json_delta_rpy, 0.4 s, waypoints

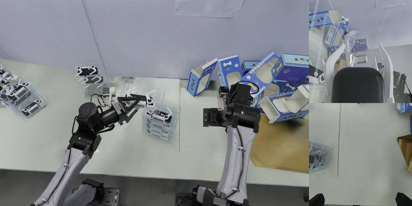R 275 -267 294, 46 3 -89, 1 -100 -2, 91. L 289 52 352, 59 -80 -5, -9 -13 99, 58. Camera -102 -45 960, 55 4 -84, 6 -100 -1

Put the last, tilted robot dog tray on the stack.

{"right": {"position": {"x": -0.2, "y": 0.1, "z": 0.0}, "rotation": {"roll": 0.0, "pitch": -0.1, "yaw": 0.0}, "grip": 1.00}, "left": {"position": {"x": -12.4, "y": -55.2, "z": -29.8}, "rotation": {"roll": -8.1, "pitch": 1.6, "yaw": -6.7}, "grip": 0.19}}
